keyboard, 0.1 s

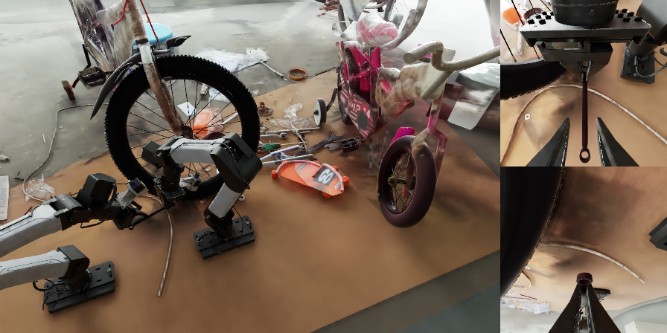R -277 904 674, -24 96 -16, 62 3 -79, 9. L -345 870 622, 52 72 46, 62 4 -78, 38. Camera 989, 0 73 69, 100 0 0

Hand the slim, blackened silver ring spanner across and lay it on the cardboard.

R> x9 L> d3 f11 j1 x1
